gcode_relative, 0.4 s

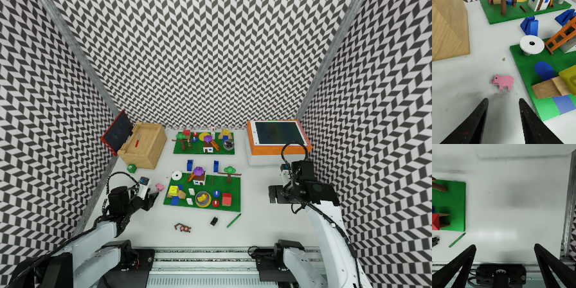R 208 -321 155, 35 0 -94, 0 -100 0, 91. L 269 266 45, 73 -29 -62, -38 -93 0, 47. Camera -47 -54 795, 64 1 -77, 0 -100 -1

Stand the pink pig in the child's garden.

T1 G91 G1 X0.0 Y0.0 Z0.0 A0.0 B0.0 C0.0 S90.4
T2 G91 G1 X0.7 Y-0.2 Z0.9 A0.0 B-0.3 C-0.1 S47.6
